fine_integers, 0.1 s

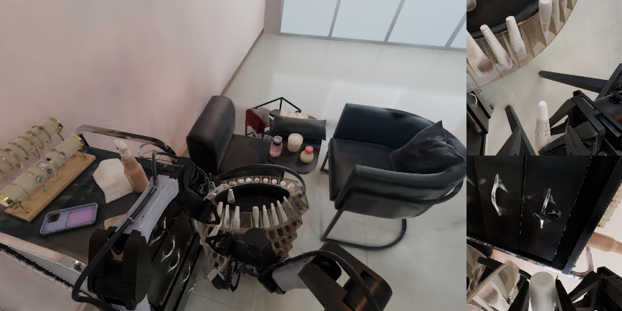R 270 69 383, 44 86 -26, -8 32 94, 22. L 323 61 430, -9 -54 -84, -59 -65 48, 42. Camera -58 2 1111, 70 -2 -71, -5 -100 -2
27008,6921,38325,2775,21900,15967,2228,32322,6085,42974,24256,-8348,1318,4169

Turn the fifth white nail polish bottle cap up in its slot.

27084,6870,38242,2865,21855,15922,1596,31820,4873,40765,24180,-8341,1300,4123
